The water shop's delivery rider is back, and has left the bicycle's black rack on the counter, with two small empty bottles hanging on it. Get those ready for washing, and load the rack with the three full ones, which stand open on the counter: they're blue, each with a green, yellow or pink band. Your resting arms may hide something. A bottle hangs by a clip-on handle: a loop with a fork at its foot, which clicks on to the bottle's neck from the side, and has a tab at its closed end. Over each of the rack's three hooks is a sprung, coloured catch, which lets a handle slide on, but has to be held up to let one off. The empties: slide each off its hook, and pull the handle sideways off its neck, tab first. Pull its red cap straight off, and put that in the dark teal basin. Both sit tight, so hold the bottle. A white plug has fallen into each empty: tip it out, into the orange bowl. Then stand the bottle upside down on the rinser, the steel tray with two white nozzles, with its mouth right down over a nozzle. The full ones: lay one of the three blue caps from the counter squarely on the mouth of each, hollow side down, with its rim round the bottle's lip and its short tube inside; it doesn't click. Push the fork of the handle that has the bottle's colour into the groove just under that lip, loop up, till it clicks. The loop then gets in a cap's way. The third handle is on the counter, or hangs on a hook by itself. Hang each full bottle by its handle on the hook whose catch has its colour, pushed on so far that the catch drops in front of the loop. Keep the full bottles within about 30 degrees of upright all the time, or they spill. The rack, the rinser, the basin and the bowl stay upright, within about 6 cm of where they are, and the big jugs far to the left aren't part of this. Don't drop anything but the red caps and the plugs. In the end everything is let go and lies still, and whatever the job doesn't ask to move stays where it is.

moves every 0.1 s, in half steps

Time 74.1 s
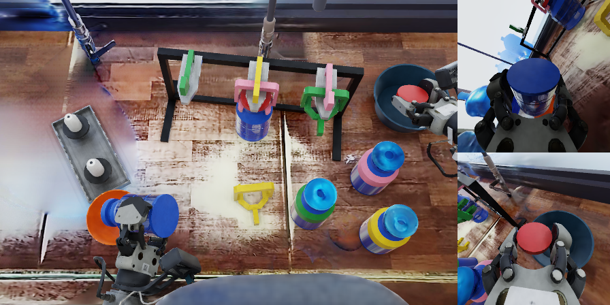C569 R596697362450539577586516548064e617676236 L470691302519501598549586490083e387659223

R522552529 L484488503496502470490
R499550538 L482488501494502464490e486484475
R486530527502500504526 L480486501493502462490e483486463
R491504513502500504526 L476486502493502462490
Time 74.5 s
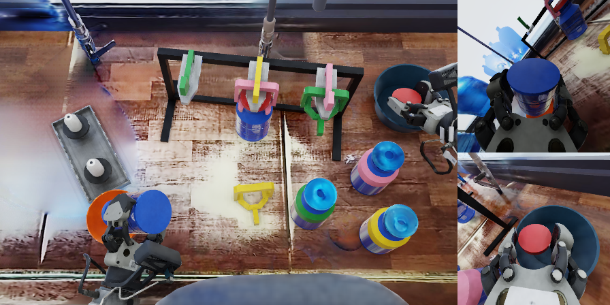C569 R597705367451538578587517546077e613676240 L467689302520501598570570485083e384656219

R498494504502500500519 L474490504491502462490
R498496502 L468492504491500462490
R504478494 L470494502494500466490
R505464488 L474496502494502472490
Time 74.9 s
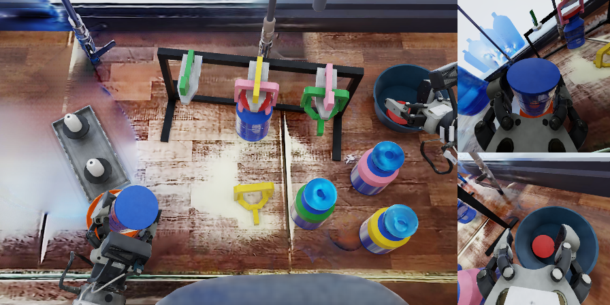C569 R597705367451539578587517547088e613676240 L462688303522502598584551481083e382654211

R511460489 L478496503497502478490
R507474491 L486496503499500488490e498500472
R506478494 L486498501497500486490e500504468
R506480494 L484498501497500482490
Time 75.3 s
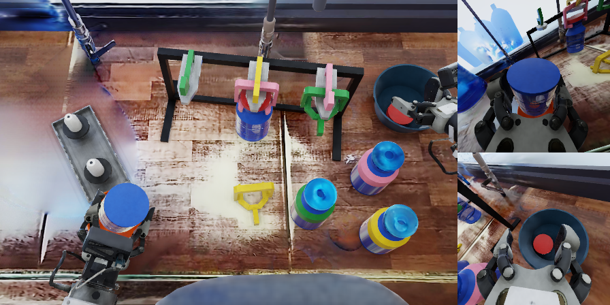C569 R598699365451539578587516547088e616675238 L459687304522502597590539479083e381653207

R506478496 L486496501497502484490
R506482496 L488498501497502486490
R504484496 L488496501499500488490
R504488498 L494498500500500494490e503506482
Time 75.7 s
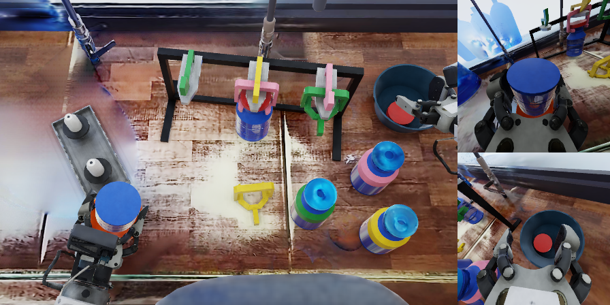C569 R599696364451538578587516547088e617675237 L456687304523502597593528478083e381651205

R502492498 L494498500499502492490e503504478
R500494500 L490498501499500486490
R500496500 L488498503497500488490
R500496500 L494498500500502494490
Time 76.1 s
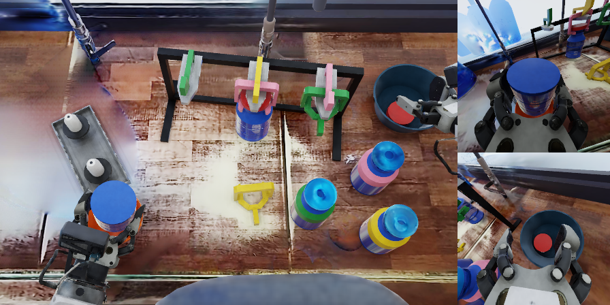C569 R599696363451538578587516547088e617675236 L454687304523502597595521477083e381651202

R500496500 L498494500
R500494502
R500494502
R500494502
R500494502
R500494502
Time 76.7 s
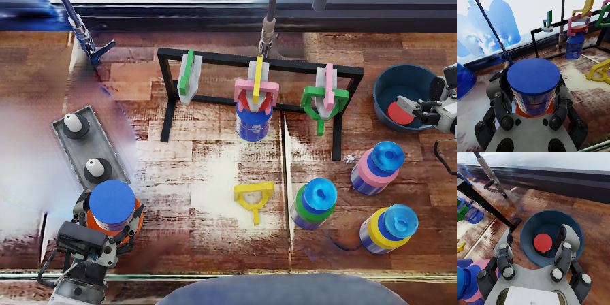C569 R599696363451538578587516547088e617675236 L454687304524501597595521476083e381650202

R500494502
R500496500
hold
hold
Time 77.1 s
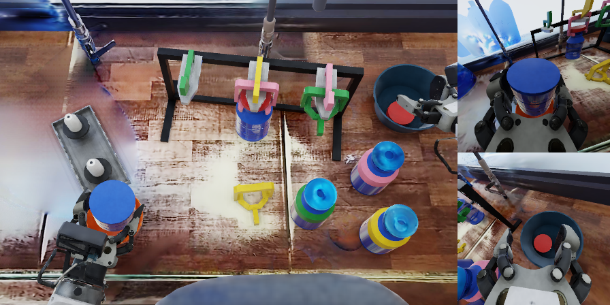C569 R599695364451538578587516547088e618675236 L454687304524501597595521476083e381650202

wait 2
R489486493 L496472506
R479472485 L493444511
R466456476 L482438531502498498490
R462452470 L471456546
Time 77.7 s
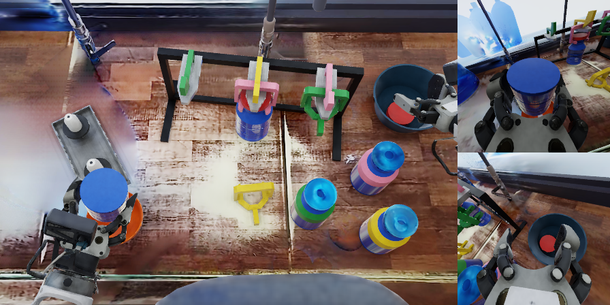C569 R595690361451538579587517546088e619675234 L452679307524501597595519477083e379644204

R458448471 L464462557500498498490
R475470482 L476474536
R477472484500496500500 L474476538e500498498
R472468478 L467480548500500498490e502504498
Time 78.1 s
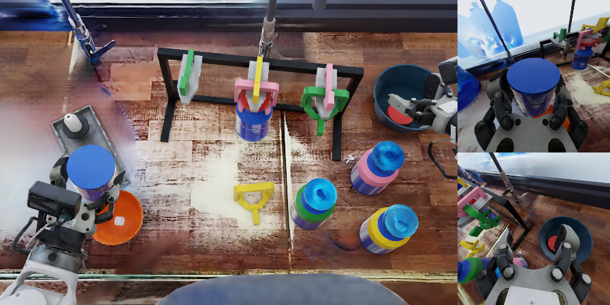C569 R589682356450538578587517547088e621675231 L446674317524502597596518476083e378641206

R462454476502496498500 L454472561
R473472484 L471482542502498498490
R475476484500494498500 L471482544502498496490
R473474480500492496500 L467486552
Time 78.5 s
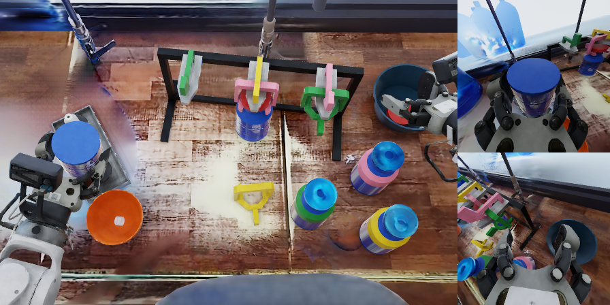C569 R583676352448539576585516550088e622674230 L440671326524502597596516476083e378643206

R467462480502492496500 L454478565502496498490
R479472487 L469482544
R477476487502492498461 L469490544502496496490
R473478484500488496461 L468498554500498494490
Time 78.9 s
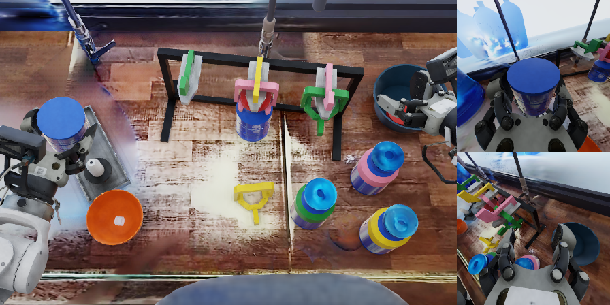C569 R578671349445540573583514554068e622673230 L434669336522501597597514478083e380647208

R467472482502486494472 L456498565500496494490
R477482489502492496491 L471496542
R479486489502488496500 L473506542500498494490
R473488488500484494500 L471518550497498492490
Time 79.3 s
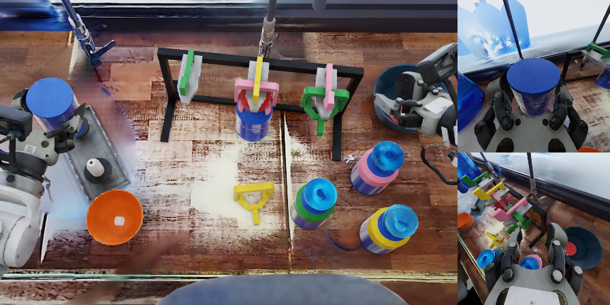C569 R572667346440541569578511561050e623672232 L428670346521501598597509479083e383654212

R471484488502482494500 L458522563497494490490
R482490493502490496500 L477510540500498494490e521538521
R477494491500484494500 L480524535500498494490e523538518
R467494486499474490500 L477536540499496490490
